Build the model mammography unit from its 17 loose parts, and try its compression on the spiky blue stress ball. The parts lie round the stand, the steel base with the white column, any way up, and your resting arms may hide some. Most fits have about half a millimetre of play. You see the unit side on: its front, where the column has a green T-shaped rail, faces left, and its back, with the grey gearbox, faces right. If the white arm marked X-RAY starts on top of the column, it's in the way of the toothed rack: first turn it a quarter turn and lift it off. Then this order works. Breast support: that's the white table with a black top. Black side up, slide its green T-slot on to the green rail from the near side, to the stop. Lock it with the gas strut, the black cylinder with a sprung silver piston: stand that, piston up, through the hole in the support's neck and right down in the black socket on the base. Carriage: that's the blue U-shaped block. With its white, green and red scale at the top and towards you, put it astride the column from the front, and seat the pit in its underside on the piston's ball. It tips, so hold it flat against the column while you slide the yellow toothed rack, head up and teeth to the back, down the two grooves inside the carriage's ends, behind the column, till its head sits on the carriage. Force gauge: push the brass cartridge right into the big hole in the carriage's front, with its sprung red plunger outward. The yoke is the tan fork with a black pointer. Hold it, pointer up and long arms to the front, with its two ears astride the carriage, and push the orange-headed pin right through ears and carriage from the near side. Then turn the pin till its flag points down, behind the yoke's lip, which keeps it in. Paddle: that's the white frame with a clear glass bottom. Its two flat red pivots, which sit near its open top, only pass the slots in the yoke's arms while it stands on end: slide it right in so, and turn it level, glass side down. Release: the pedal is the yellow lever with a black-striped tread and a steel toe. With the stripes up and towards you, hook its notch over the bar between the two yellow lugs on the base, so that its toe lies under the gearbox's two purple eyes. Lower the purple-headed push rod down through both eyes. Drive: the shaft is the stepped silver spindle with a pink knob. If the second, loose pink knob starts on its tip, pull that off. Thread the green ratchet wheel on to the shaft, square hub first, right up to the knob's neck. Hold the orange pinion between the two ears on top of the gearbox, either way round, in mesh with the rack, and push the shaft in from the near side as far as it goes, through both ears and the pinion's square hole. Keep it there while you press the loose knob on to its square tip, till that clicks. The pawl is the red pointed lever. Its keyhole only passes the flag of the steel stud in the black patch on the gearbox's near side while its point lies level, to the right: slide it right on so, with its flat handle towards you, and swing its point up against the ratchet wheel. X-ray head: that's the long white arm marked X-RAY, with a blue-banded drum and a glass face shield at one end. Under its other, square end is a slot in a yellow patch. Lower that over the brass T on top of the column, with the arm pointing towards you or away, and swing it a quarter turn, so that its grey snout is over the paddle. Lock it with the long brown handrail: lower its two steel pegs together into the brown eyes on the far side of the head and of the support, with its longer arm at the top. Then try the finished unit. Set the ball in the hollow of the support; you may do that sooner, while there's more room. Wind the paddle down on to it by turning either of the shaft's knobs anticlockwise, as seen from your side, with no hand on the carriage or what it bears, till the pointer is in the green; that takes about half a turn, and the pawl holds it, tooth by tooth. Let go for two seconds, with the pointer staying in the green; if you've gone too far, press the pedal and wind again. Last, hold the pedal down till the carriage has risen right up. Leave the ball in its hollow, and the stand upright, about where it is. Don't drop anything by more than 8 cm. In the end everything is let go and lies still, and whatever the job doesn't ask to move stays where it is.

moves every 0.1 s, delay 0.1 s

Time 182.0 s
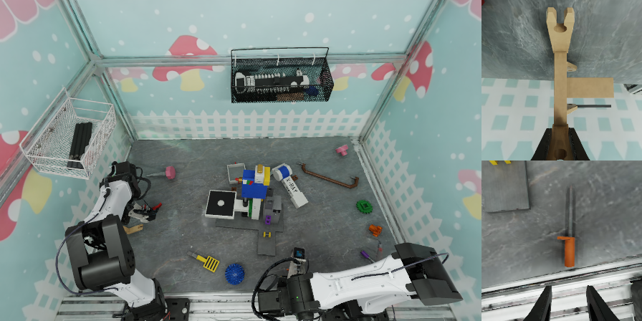C550 R539709297508591541598499482036 L389697345444583495511501401020

L500500500500499500481
L500500500500499500481
L501492500
L501485500
L500477501
L500471502
L500476501
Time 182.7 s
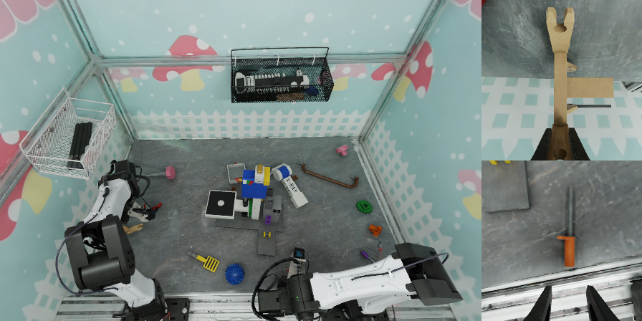C550 R539709297508591541598499482036 L389695345445583495511501401020

L500484499
L501489498
L500490499
L500490501
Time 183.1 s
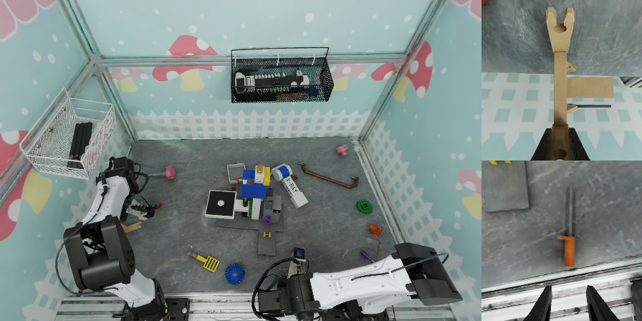C550 R539709297508591541598499482036 L389692345445583494511499401020

L499489501503499502490
L499490502503500502490
L499491502503500502490
L500493501
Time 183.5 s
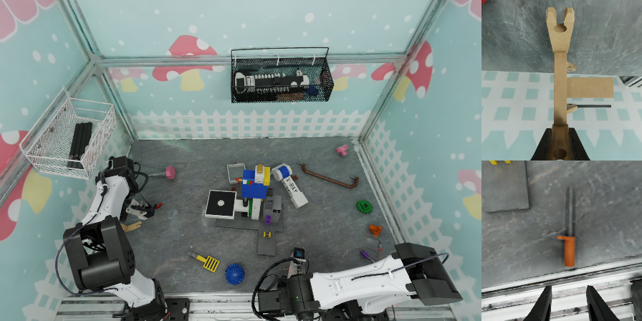C550 R539709297508591541598499482036 L389691345445583494511500401020

L499495501
L499498500
hold
hold
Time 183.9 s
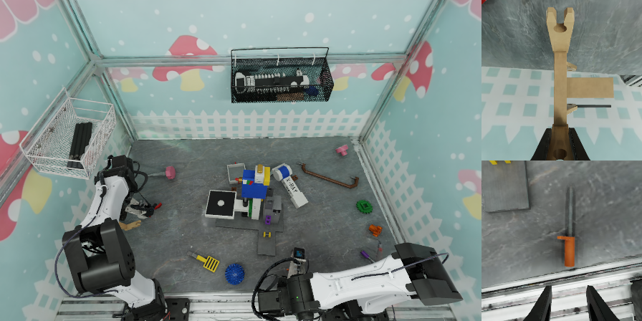C550 R539709297508591541598499482036 L389690345445583495512502401020

R502509505500501500500
R504516510501502500500
R504521512501503501500
R499515511501503502500
R494513510501501503500
